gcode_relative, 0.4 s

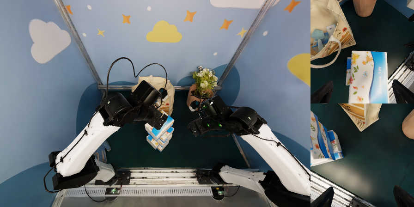R 214 -163 296, 41 20 -89, 49 -87 2, 94. L 222 49 379, 44 -45 -78, -69 -72 2, 94. Camera -53 64 798, 63 -1 -77, 0 -100 1

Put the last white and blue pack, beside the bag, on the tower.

T1 G91 G1 X0.0 Y0.0 Z0.0 A0.0 B0.0 C0.0 S93.8
T2 G91 G1 X37.3 Y46.9 Z-1.1 A-0.7 B-0.3 C7.8 S94.0
